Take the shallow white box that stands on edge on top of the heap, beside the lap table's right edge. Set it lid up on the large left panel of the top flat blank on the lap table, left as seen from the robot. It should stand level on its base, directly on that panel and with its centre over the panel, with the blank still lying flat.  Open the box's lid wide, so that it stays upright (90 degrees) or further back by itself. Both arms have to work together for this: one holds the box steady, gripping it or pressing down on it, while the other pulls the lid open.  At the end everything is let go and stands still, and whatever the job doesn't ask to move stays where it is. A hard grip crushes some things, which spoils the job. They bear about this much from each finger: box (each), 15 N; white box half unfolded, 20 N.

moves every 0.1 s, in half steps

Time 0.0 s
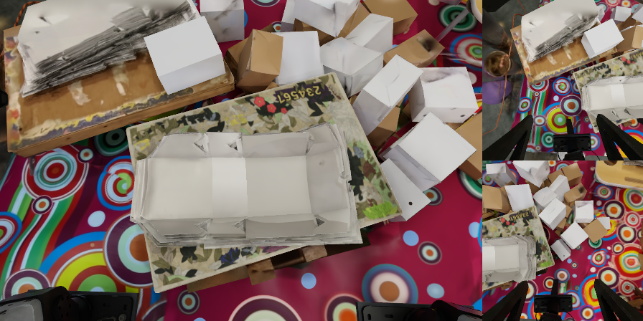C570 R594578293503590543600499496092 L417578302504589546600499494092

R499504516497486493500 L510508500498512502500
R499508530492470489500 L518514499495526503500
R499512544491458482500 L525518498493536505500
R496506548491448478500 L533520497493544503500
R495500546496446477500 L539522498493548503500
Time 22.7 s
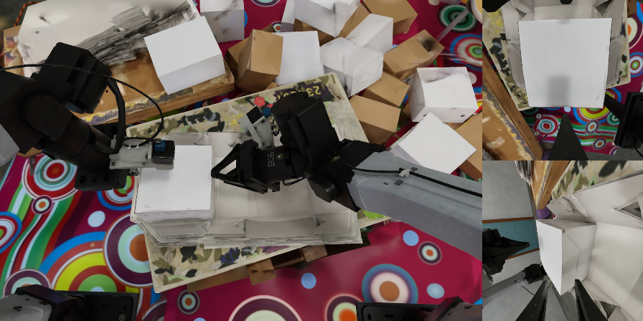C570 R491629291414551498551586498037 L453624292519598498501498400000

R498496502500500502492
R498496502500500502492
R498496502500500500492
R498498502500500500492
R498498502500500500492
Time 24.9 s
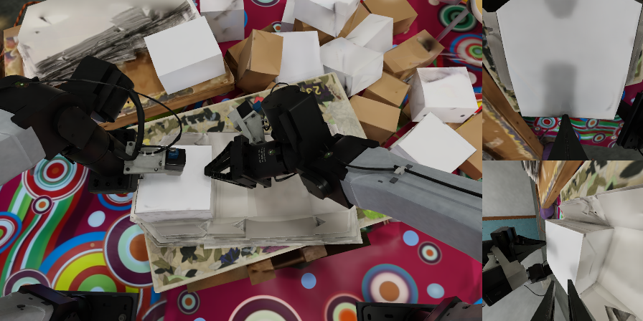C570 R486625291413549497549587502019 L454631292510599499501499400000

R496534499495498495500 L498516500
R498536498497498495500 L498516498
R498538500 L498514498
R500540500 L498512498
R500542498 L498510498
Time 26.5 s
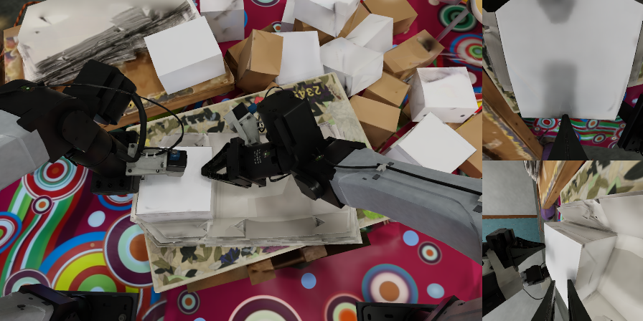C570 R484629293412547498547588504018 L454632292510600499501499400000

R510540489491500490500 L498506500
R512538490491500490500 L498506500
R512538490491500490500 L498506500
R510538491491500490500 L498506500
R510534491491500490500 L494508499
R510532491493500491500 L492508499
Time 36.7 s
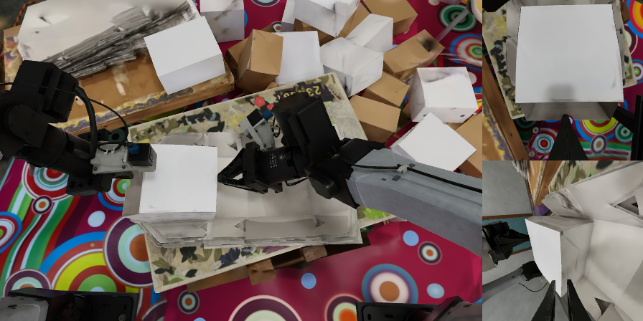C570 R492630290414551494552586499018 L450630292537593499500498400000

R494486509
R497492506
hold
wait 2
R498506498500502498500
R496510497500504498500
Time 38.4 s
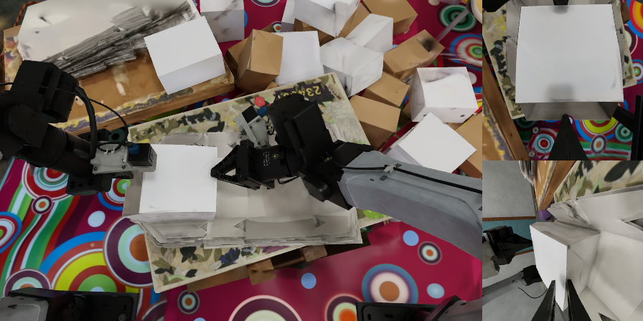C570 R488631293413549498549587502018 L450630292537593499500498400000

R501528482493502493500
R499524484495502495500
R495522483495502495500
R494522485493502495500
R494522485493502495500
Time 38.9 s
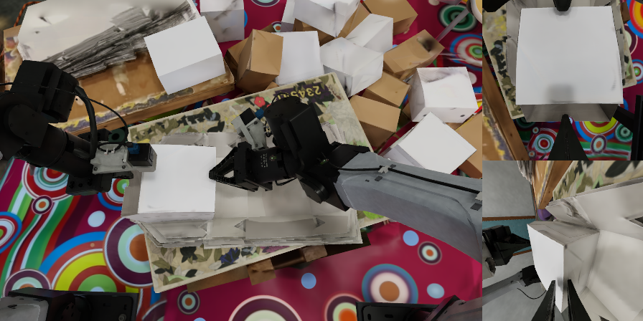C570 R487632292413549498549587501018 L450630292537593499500498400000

R492518487495504495500
R494516489495504495500
R496516489495502495500
R497516491495502495500
R497514491497502495500
R497514491497502495500
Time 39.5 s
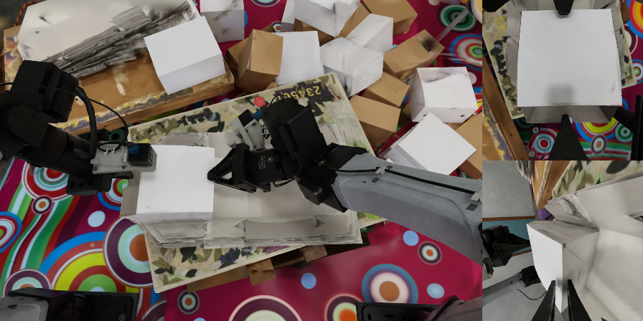C570 R487633291413549498549587501018 L450630292537593499500498400000

R497514491497502495500
R499514492497502495500
R499512492
R501512492
R503512492
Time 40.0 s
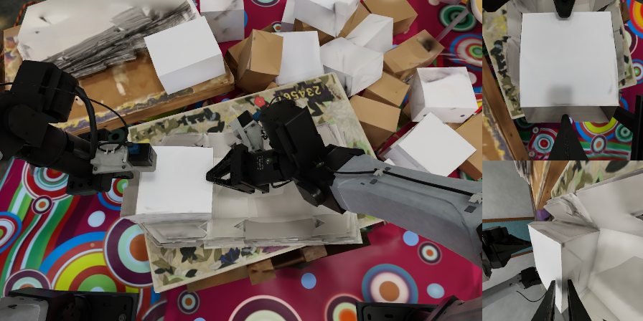C570 R486633291413550499550587500018 L450630292537593499500498400000

R503510492
R503510492
R503510494
R503510494
R503510494
R503510494
R503508494
R503508494
R505508495
R505508495
R505508497
R505508497 L499504496
R505508497 L499510492
R505508497 L500518488
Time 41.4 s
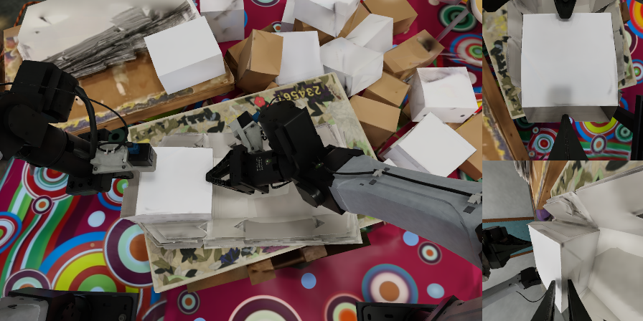C570 R486633291414550499550586500018 L450630292537593499500499400000

R505508497 L500522486
R505508497 L501522484
R503506496 L502522486
R505508497 L506524487
R505508497 L507526485
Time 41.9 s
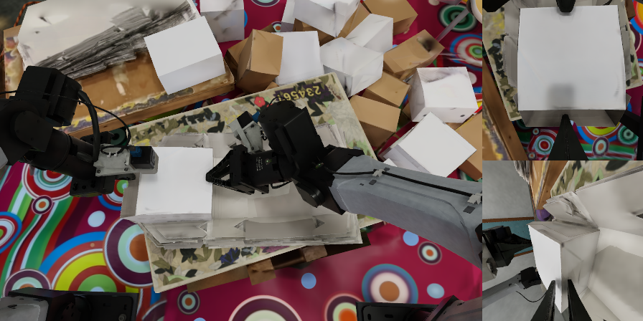C570 R486633291414550499550586500018 L450633292537593500500500400000

R503508496 L505522485
R505508497 L505518485
R505508497 L504514487
R505508497 L505514485
R503508496 L505514485
R505508497 L505514485
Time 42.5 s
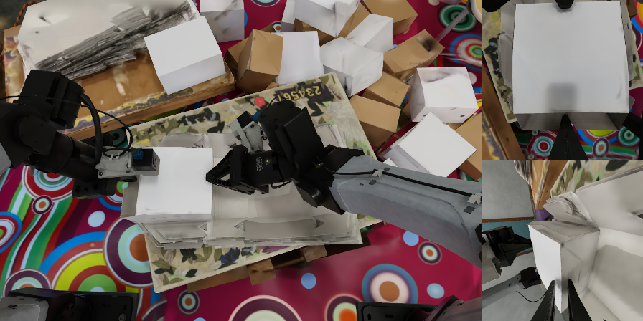C570 R486633291414550499550586500018 L450634291537593500500500400000

R505508497 L504510488
R505508497 L501506494
R505508497
R505508497
R505506497
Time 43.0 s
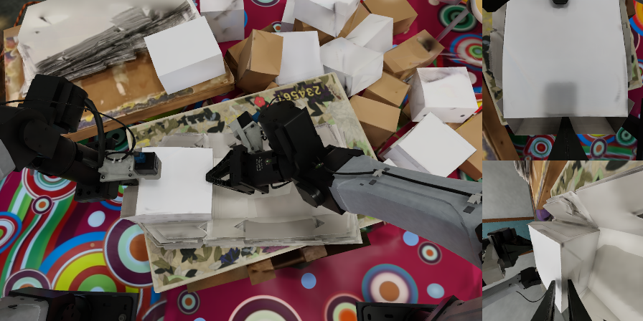C570 R486633291414550499550586500018 L450635290537593498501498400000

R505508497
R505508497 L504494501
R505506497 L508490501501498496500
R501506492 L512486502
R498504489 L514482502501500492500
R492504485 L514482502501500492500
R490502484 L510482504503500494500
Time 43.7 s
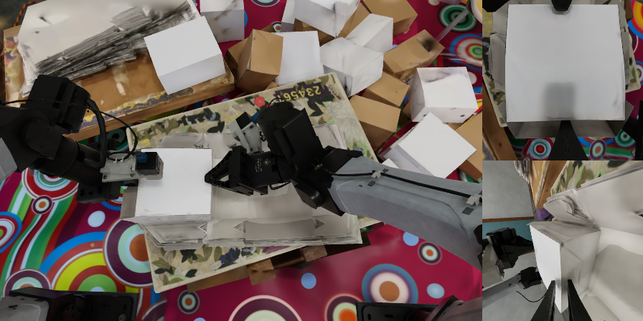C570 R486633291414550499550586500018 L451635290537593497501497400000

R492502485 L510484504503500494500
R494502485 L510482504503500494500
R494502485 L512482504503500492500
R496502485 L512482504503502492500
R496502485 L512482504503502492500
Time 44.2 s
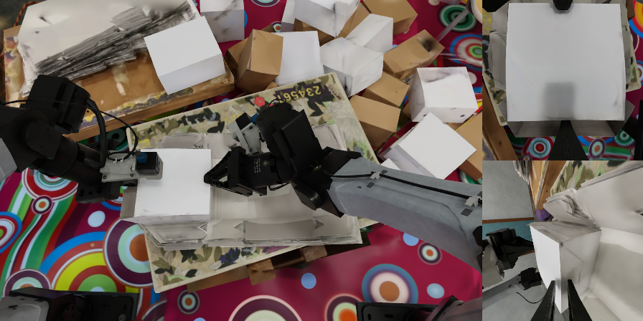C570 R485633290414550499550586499019 L451635290536593498502497400000

R496502485 L511482506503502492500
R494500485 L511484508503502492500
R494500485 L511486508503502492500
R496500485 L511488506503502492500
R494500485 L512490504503502492500
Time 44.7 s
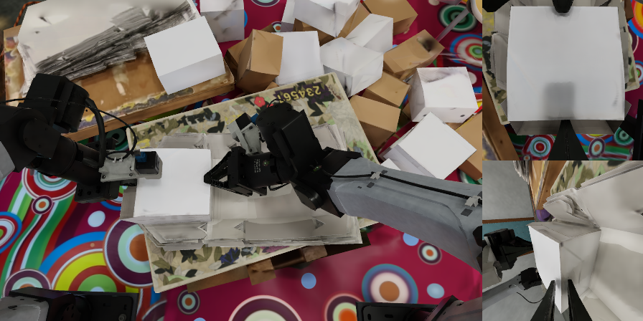C570 R485633290414550499550586499019 L451634290537593498502497400000

R494500485 L512490504503500492500
R496500485 L510492504501500494500
R494502485 L510492504501500494500
R494500485 L510494504501502494500
R494502485 L510494504501502494500
R496500485 L513486504501502494500
R494498485 L520478503501500494500
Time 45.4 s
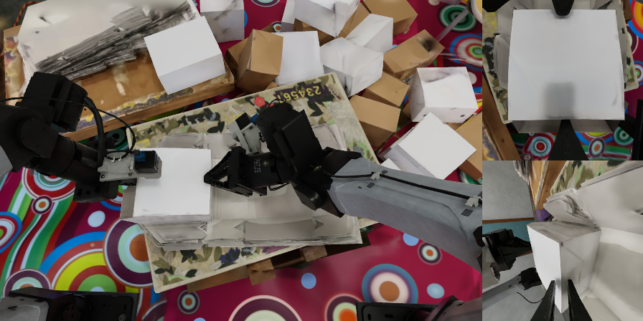C570 R485633290414550499550586499019 L451633290537593498502497400000

R494498485 L522470504501500494500
R494498485 L524466504501502494500
R494496485 L528462505501502492500
R494496487 L530460505501502492500
R494494487 L534456504502502490500
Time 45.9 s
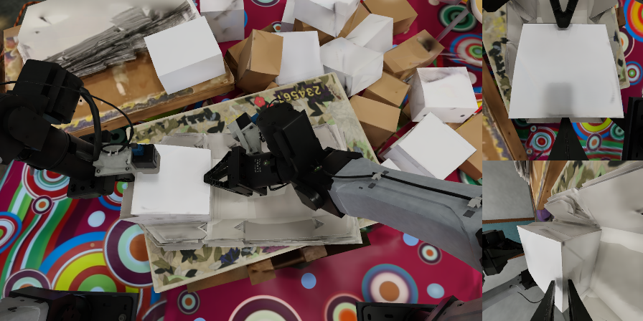C570 R485633290413550499550587499019 L451627290535594498502497400000

R494490487 L538454504502502490500
R494488487 L542452503502502490500
R494484489 L546452503502502490500
R495482491 L546458502500500490500
R495480493 L544462501497500491500
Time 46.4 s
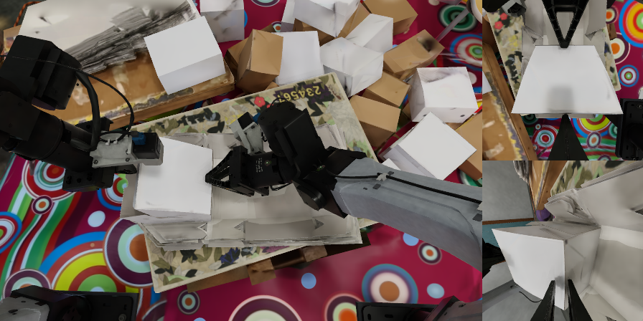C570 R486632290414551500551586498019 L455618290536593500501499400000

R495480493 L542468501497500491500
R495478495 L538474500497500493500
R494478497 L533486499494500497500
R494478497504496503500 L527494498494498499500
R500478502503496505500 L508500499492498501500
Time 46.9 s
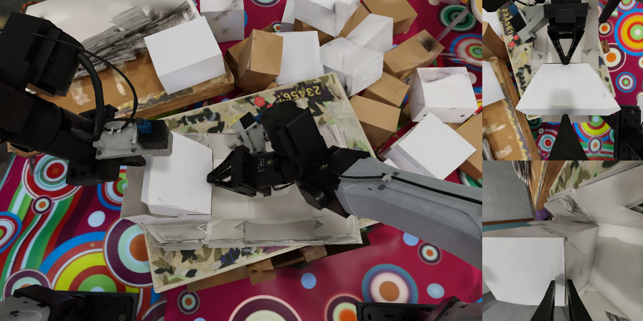C570 R487632290414552499552586497019 L462609291541591502500502400000

R505480509503496505500 L492504499491498505500
R509482510505496505500 L482502499493498507500
R508478513507496507500 L471506505496498512500
R508474513509496508500 L466508511498498514500
R504472515509498508500 L461516516500498514500
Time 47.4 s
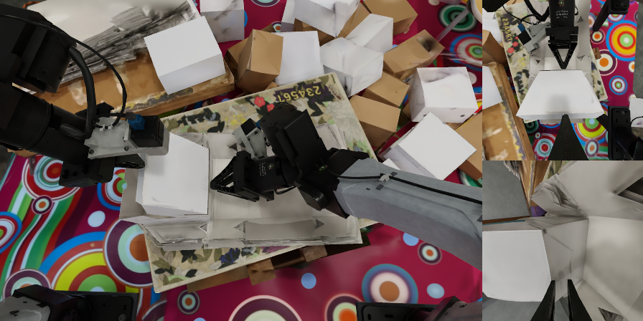C570 R488634288416554496554584495019 L463605288545589498500498400000

R503472519511498510500 L459524516500498514500
R501476520509500510500 L457530513499498516500
R500476522509500510500 L456532509497498516500
R498472524511500510500 L458534507497498518500
R498466524512500512500 L463534504497498518500
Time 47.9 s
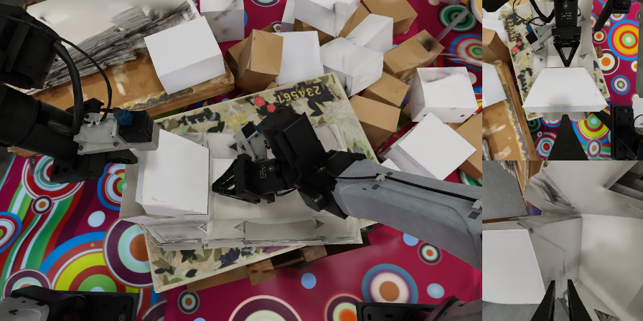C570 R489637287417555495555583495019 L461604290547589500500500400000

R498462524512500512500 L467534503495498517500
R498462524510500512500 L467534503495498517500
R498462524510500512500 L469534503495496517500
R498462524511500510500 L469534503495496517500
R499464520511500510500 L471534501495498517500
